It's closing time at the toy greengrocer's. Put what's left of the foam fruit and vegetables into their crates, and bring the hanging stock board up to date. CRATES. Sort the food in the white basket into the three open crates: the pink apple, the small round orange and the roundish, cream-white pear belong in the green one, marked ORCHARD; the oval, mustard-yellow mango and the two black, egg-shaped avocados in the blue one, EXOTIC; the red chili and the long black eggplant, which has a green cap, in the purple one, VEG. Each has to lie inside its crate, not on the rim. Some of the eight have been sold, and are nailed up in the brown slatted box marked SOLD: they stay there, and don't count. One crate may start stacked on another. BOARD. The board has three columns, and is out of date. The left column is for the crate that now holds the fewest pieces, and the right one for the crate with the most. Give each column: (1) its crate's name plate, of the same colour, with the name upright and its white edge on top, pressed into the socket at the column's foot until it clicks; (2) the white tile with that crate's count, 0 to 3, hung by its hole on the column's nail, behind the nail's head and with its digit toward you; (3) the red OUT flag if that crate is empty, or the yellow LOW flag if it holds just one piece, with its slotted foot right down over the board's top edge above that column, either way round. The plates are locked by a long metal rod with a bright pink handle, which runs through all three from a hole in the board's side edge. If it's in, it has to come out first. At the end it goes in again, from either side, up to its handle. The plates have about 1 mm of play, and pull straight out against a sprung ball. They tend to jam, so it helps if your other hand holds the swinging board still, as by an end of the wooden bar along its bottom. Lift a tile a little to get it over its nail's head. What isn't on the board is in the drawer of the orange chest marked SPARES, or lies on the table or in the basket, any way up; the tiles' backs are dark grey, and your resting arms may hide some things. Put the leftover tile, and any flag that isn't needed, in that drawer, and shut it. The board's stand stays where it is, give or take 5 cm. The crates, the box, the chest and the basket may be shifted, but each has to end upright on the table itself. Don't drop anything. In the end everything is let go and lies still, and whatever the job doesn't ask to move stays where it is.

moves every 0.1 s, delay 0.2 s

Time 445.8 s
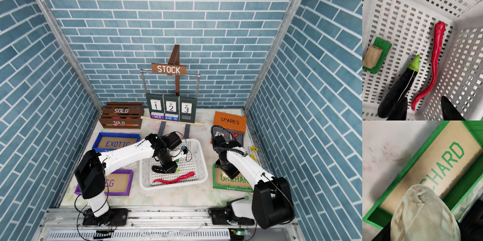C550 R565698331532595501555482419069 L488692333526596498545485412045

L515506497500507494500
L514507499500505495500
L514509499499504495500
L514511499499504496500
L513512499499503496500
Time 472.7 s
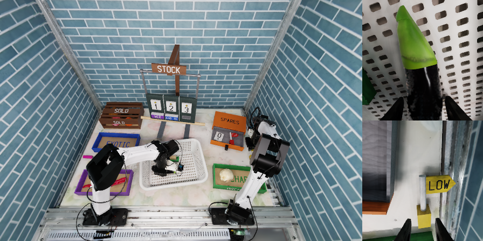C550 R609707370514599500599486493031 L474715339502600500485500401054

L500500500500500500492
L500500500500500500492
L500500500500500500492
L500500500500500500492
L500500500500500500492
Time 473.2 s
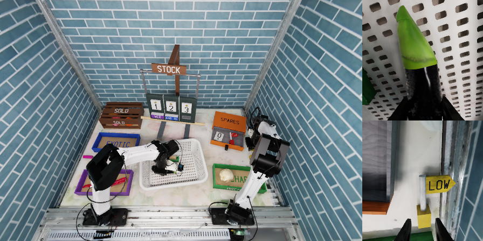C550 R609707370514599500599486493031 L474715339502600500485500401041

L500500500500500500492
L500500500500500500492
L500500500500500500495
L500500500500500500495
L500494500500500500506
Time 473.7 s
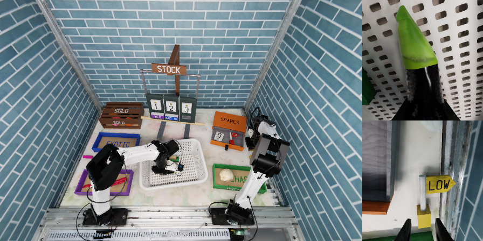C550 R609707370514599500599486493031 L474715339502600500485500401036

L500488500
L500475500
L501463500
L502452502
L503446502502500497500
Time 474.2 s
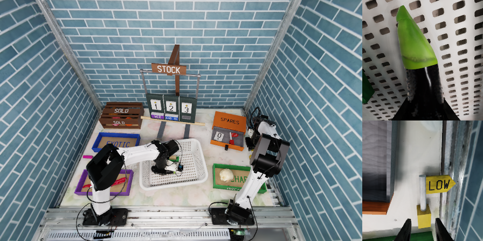C550 R609707370514599500599486493031 L474714338501600499485499401036

L497449500503505499500
L492455498504510501500
L489459497504514502500
L488460499506517503500
L480453500508520501500
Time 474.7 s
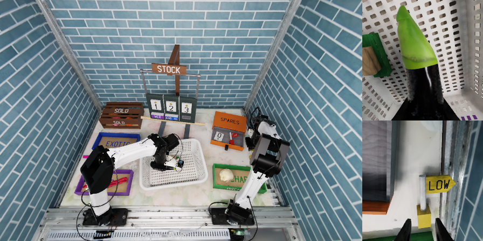C550 R609707370514599500599486493031 L474701339501600500482500402036

L472447500509522500500
L462451499507518499500
L454462498504514500500
L451476498501510502500
L450487495499506502500
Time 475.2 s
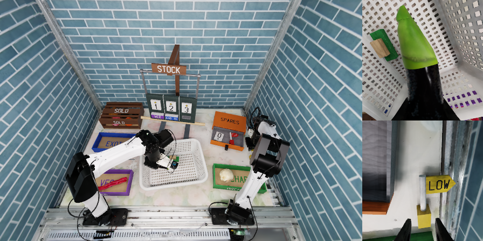C550 R609707370514599500599486493031 L467685337503600507462508408036

L452490494498504501500
L452491494497502499500
L453493494497500498500
L455496492497499497500
L456498491497499497500
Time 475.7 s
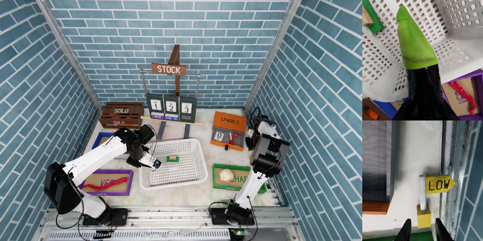C550 R609707370514599500599486493031 L448682337501600506461506408036

L457500491497498497500
L457501491497497497500
L458503490497496498500
L458504490498495498500
L459505490499494498500
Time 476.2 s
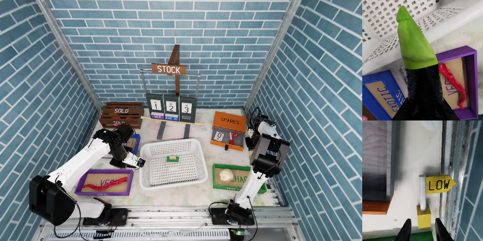C550 R609707370514599500599486493031 L429683335502600502470503405036

L459506490500494498500
L460507493501493499500
L460508495503493499500
L460509497504493500500
L473505499504497500500
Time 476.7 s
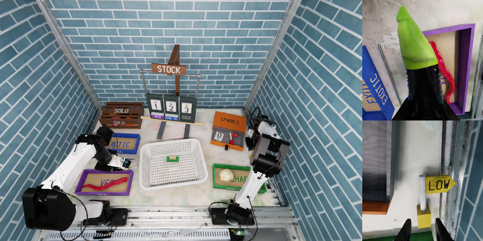C550 R609707370514599500599486493031 L410687332502600499485500401036

L477507497503497500500
L479510494502496500500
L476512490501493500500
L478510492501494500500
L483507495502496501500
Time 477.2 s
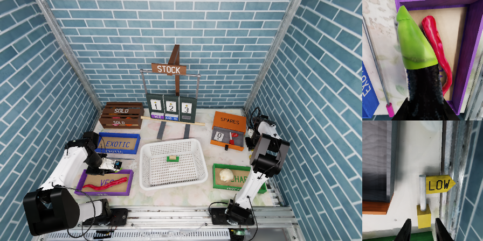C550 R609707370514599500599486493031 L399693329502600500496500400036

L489507498
L494508499
L496507500
L496507501
L496507501
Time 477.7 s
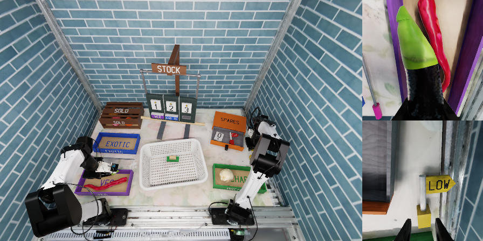C550 R609707370514599500599486493031 L394697327502600499502499400036

L496507501
L496506500
L497504500
L497501500
L497500500
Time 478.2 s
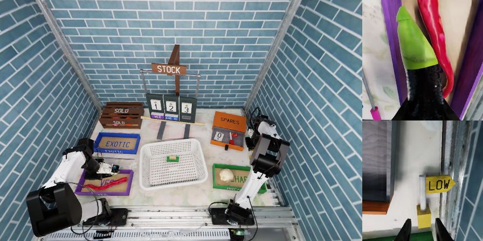C550 R609707370514599500599486493031 L394700327501600501502501400036

L497499499
L497499499
L497499498
L498499498
L499499499
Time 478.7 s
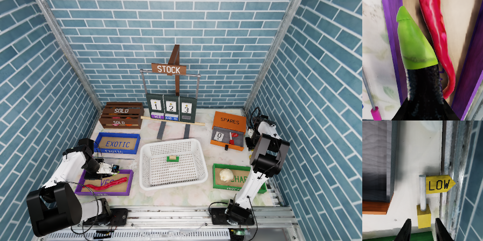C550 R609707370514599500599486493031 L394701327501600501502501400036

hold
hold
R501509500 L499508499
R503519500 L499517499
R502519499 L499516499
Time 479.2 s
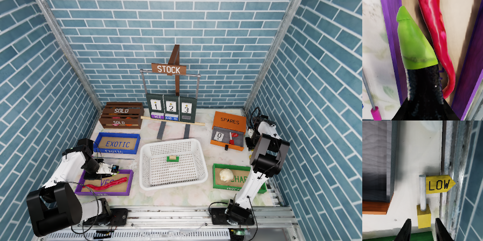C550 R609707370514599500599486493031 L394701327501600501501501400036

R503519500 L499518502
R502517502 L498516506
R502518501 L498518505
R501517499 L498513505
R501518498497499501500 L498511506
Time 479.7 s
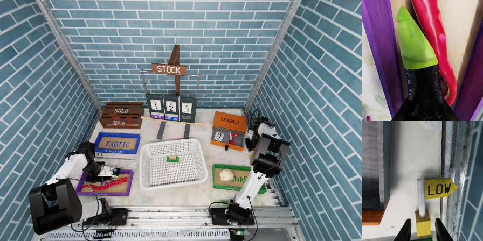C550 R610710370515599502599485492031 L394707326502600500501499400036

R500519498497499501500 L498510505
R500520498496499501500 L499511503
R500521497496499502500 L499511503
R500521497496499502500 L499510503
R500521497496499501500 L499511503
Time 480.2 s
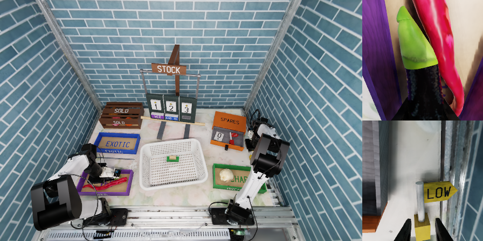C550 R610712371516599503598485492031 L394711326501600500501500400036

R499519497496499501500 L499508503
R499518497496499502500 L499505503
R499517497496499502500 L499502503
R499516497496499502500 L500502502
R499515497496499501500 L500502501
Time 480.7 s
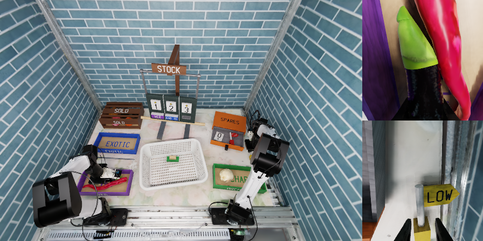C550 R610713371516599503598485492031 L393714326501600501501501400036

R499515497496499501500
R499513497497499501500
R499507498
R500502499
hold
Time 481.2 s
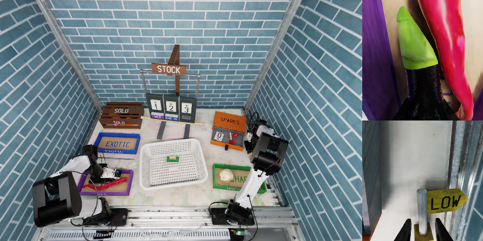C550 R610717370514599500599486493031 L393714327501600501501501400036

hold
R500500500500500500495 L500500500500500500514
R500500500500501500495 L500500500500500500514
R500500500500501500492 L500500500500500499510
R500500500500501500492
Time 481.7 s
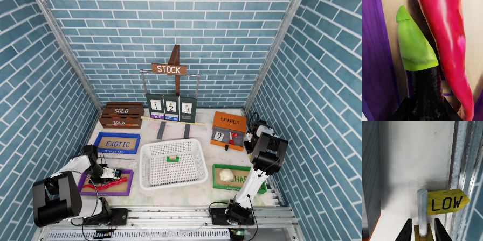C550 R610717370515599500599486494028 L393715327501600501501501400045

R500500500500500500492
R500500500500500500492
R500500500500500500492
R500500500500500500494
R500500500500500500495
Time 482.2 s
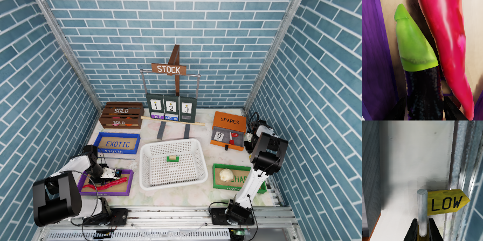C550 R610717370515599500599485494013 L393715327501600501501501400050

R500500500500500500495
R499500500500500500495
R499500500500500500495
R500495500500500500506 L501490500
R500490500 L501480500
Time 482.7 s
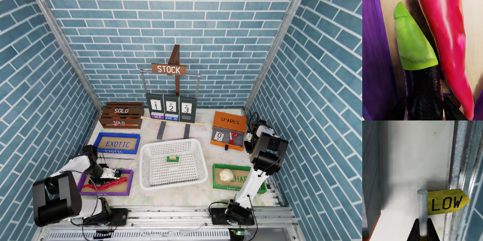C550 R610717370515599500599485494009 L393715327501600501501501400050

R500478500 L501470501
R500466501 L500465503
R501456502 L501465500
R501449502 L502467496
R493448502503498496500 L504471501502497501500
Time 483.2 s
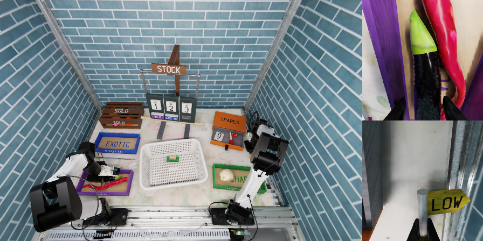C550 R610715370514599498599486494010 L393707328501600502501502400050

R486448502504496493500 L505473508507495502500
R481451502504495490500 L505475514511492503500
R477452506505494489500 L505475519513491504500
R473455507506493488500 L505476522515490503500
R470457506508492487500 L505477525517490503500
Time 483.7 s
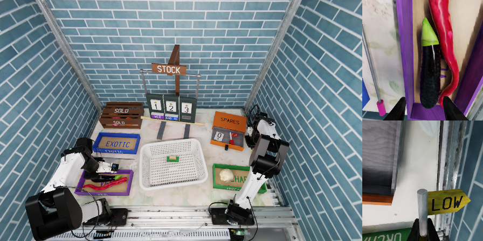C550 R607702371519598501598481498010 L394698329500600508505508400050

R467458506509492487500 L505477526519489503500
R465459506511492487500 L505477530521489502500
R467460507513492487500 L504477531522488502500
R469462507514492487500 L503479530521488501500
R469462509516493488500 L504479530521488500500
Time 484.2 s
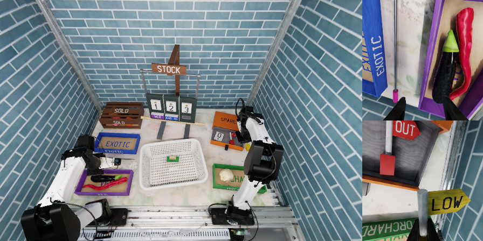C550 R593690374531594511594468510010 L397691335497597525513525404050

R469461511518493489500 L503480530521487499500
R470461512519494490500 L503481528520488499500
R470460511520494491500 L503481529521487498500
R469459512521494491500 L504479529521487497500
R469459511522495492500 L504478529522487496500
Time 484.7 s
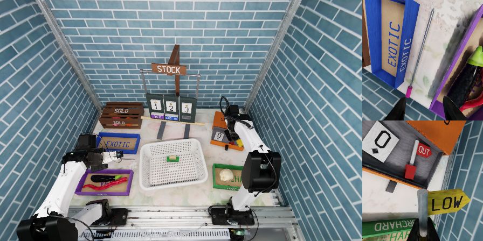C550 R578680376539588528587455519010 L400685343495590543524542413050

R468458511523495494500 L504476530522487495500
R468457511524496495500 L504475530522488494500
R468457511524496496500 L504474530523488494500
R468456511525497498500 L505474530523488493500
R467455510526497500500 L506472530523488492500
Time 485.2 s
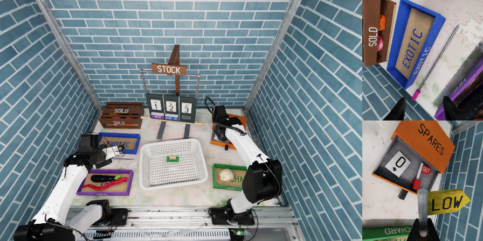C550 R563670379541578548581444520010 L402681349495582557536555425050

R467454510527498501500 L505470530523488491500
R466452509527498502500 L505469530523488491500
R465451509528499504500 L505469529523488490500
R465451508528499505500 L506468529524488489500
R465450506528500507500 L506467528524489488500
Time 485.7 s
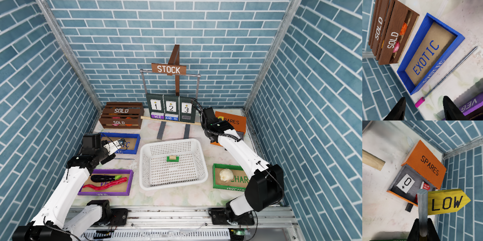C550 R548661381537565566577439516010 L405677356495572569549562439050

R466448505528500509500 L506465527524489488500
R466447505528501510500 L506463527524489487500
R466445504528501512500 L506462527524489486500
R465444503528501514500 L506463526524490486500
R465443503528502516500 L507464526523490485500
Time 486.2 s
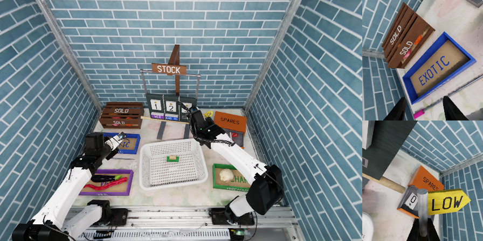C550 R532652382531550581578438509010 L408672362497561579562563454050

R464442503527502518500 L507464525523491485500
R463441503527503519500 L507463525523491484500
R464443503526503520500 L507463523523491484500
R464446502525503521500 L507462523523491483500
R465446501524503522500 L508460523523492482500
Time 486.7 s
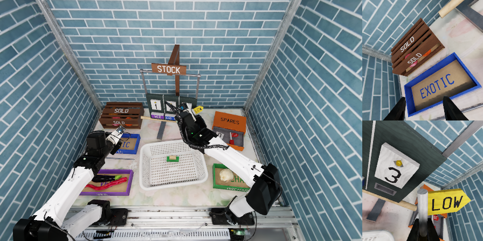C550 R517640382523534591584446500010 L411667368498549587575559469050

R468447501523503522500 L506461521522492482500
R467445499522503524500 L507460521523492481500
R467445498522503526500 L508459521523492480500
R471448497520503525500 L507461518522493482500
R470449497519502527500 L507459518522494481500
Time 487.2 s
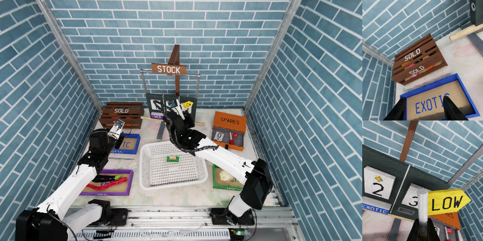C550 R502631382518520596591459492010 L414662374500537593586548482050

R469449498519502528500 L507456518523494479500
R474453498517501526500 L506459515522494481500
R476456501516501525500 L507458515522495480500
R481459505514501523500 L506457513522495481500
R482459507513501523500 L506458512521496481500
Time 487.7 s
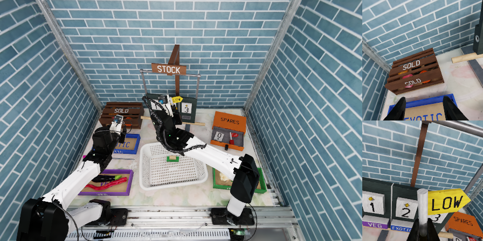C550 R489622382515509599597479488010 L417658380501525597594533491050

R487465503511500520500 L504462509519496485500
R495470504509500516500 L505461509519496484500
R501473505508500513500 L505462509519497484500
R503474507507501512500 L506463510518497484500
R503475506507500511500 L504463507517497487500
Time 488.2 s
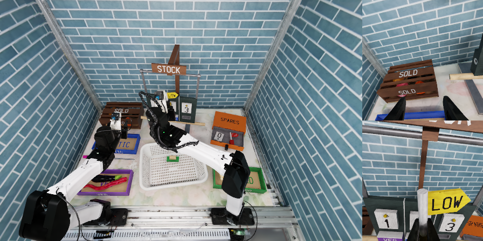C550 R483618386515504599599491486010 L420654384501515599598518496050

R504475507506500510500 L504464505516497489500
R503476507506499510500 L503463504516498490500
R502476508506499510500 L503464504515498491500
R502478508506498509500 L503466505514498491500
R501479507505498508500 L503466504514498492500
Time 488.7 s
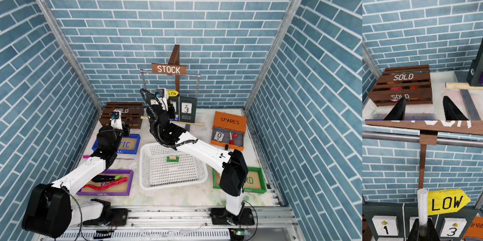C550 R484616389516503599599494484010 L421653386501511599600509498050

R501479504505498508500 L502466503514498493500
R500478501506498509500 L501464502514498494500
R500479499505498508500 L501464501513498495500
R501479499505499508500 L501466501513498495500
R501479499505499508500 L501466501513498496500
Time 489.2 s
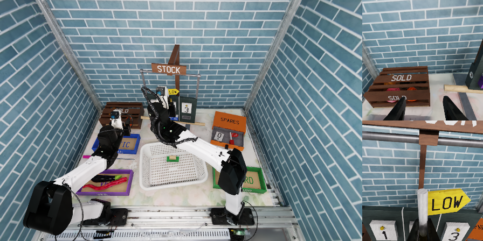C550 R484616391516503599599494484010 L422653387501509600600505498050

R501481499505499508500 L500467501512498496500
R501486499504499506500 L500472501510498497500
R501491499503500504500 L499480500507499498500
R502493499 L500489499504500499500
R502495499 L500496499
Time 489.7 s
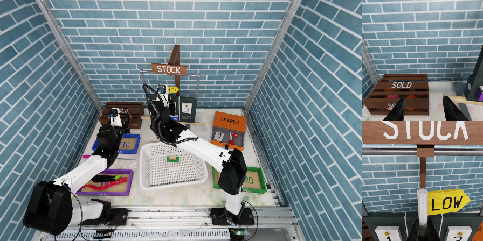C550 R484613391515500599599500485010 L422647388500501600600502500050

R502497499 L500498499
R502498499
R502498499
R502498499
R502499499
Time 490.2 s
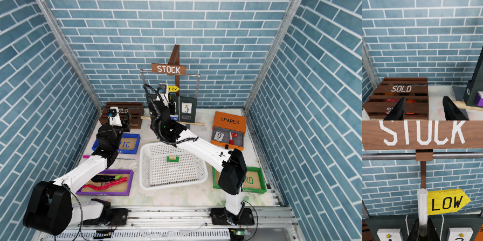C550 R484612391515499599599502485010 L422645388499498600600502501050

R501499499 L500502500
R501499499 L499503500
R501499499 L500503500
R502499499 L500503500
R501499499 L500503500
L500503500
L501503500
R502497507500502500500 L501503500
R504496514500505500500 L501502500
R504496521500507500500
R501507526498508497500
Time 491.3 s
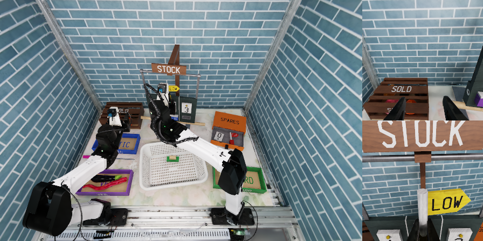C550 R485609391516498599599504484010 L422645387499498600600502501050

R496519528495507494500
R494524526494506493500
R494521522494505493500
R495520518495503494500
R495520515495501495500
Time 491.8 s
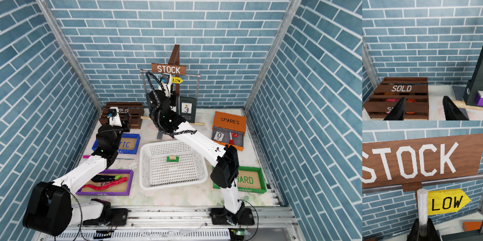C550 R488604399526496597596509475010 L422645387499499600600502501050

R495522515496500495500
R493522515496500495500
R491524514496499495500
R490525513496499496500
R490525512496498495500
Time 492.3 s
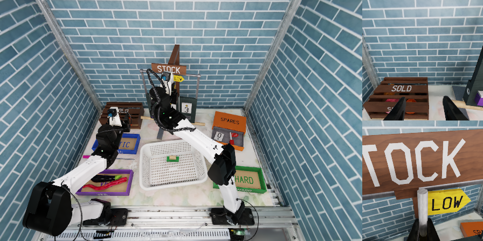C550 R490605402529497596595508471010 L422645387499499600600502501050

R490525512496498495500
R490525512496498495500
R489525512496498495500
R489525511496498495500
R489524511496498495500
R489524510496497495500
R489523509495497494500
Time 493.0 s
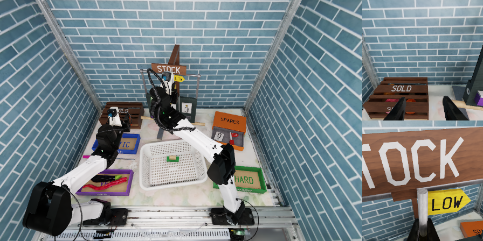C550 R490605402531496595595509470010 L422645387500499600600502500050

R490523509495497494500
R490523509494497493500
R490523509494497493500
R490523509494497493500
R490523509494497493500
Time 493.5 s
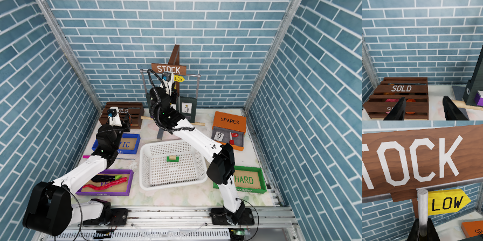C550 R490605403531496595595511470010 L422645387500499600600502500050

R490523509494497493500
R490523508494497493500
R490523508494497493500
R490523508494497493500
R500500500500500500500
R500500500
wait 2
R498506503498499498500
R496510505497499497500
R495513506496498496500
R494515507495498495500
R493518508494498494500
R492520510494497493500
R491522510493497492500
R490525511492496491500
R490524510492496491500
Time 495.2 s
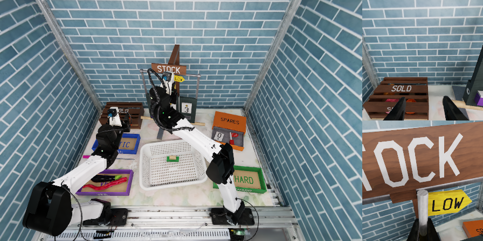C550 R490605403531496595594512469010 L422645387500499600600502500050

R490523509493496491500
R490521508493496492500
R490512502496496495500
R499492492
R502486490502501502500
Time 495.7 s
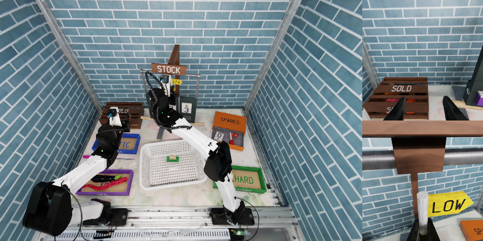C550 R487614409528501596596501472010 L422645387500499600600502500050

R505482490504502504500
R505480490504502504500
R506481491504502504500
R506481492504502504500
R506482493504501504500
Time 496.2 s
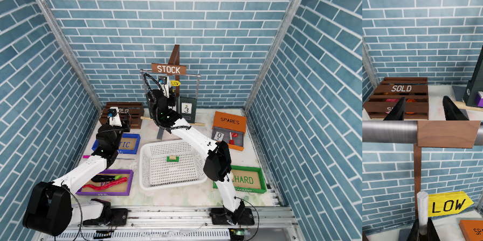C550 R486617409526503596596498474010 L422645387500499600600502500050

R506483494504501504500
R505486496503501503500
R502493498
hold
R498505503
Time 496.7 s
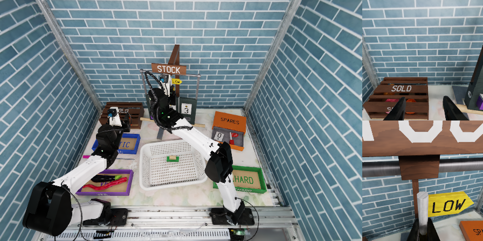C550 R488611406528500596596502472010 L422645387500499600600502500050

R498505503
R498504503
R498504503
R498504503
R498506503
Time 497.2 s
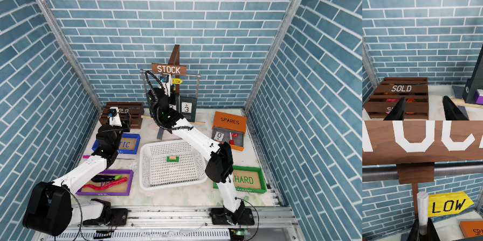C550 R488611406528499596596503472010 L422645387500499600600502500050

R497507503
R497507503
R498507503
R498507503
R496510501497499499500
R495513500495498500500
R496511499495499500500
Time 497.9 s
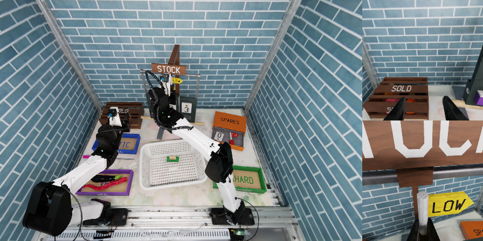C550 R488610406528499596596503472010 L422645387500499600600502500050

R497510498496499502500
R498510498496499503500
R498510498496499503500
R498510497495499503500
R497513497494499502500
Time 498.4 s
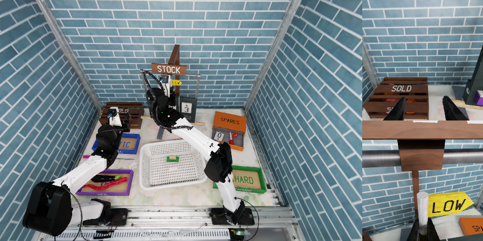C550 R487614406527504596596501473010 L422645387500499600600502500050

R497514498495499501500
R497514499496499500500
R496513499496499500500
R496513499496499499500
R496514499496499499500
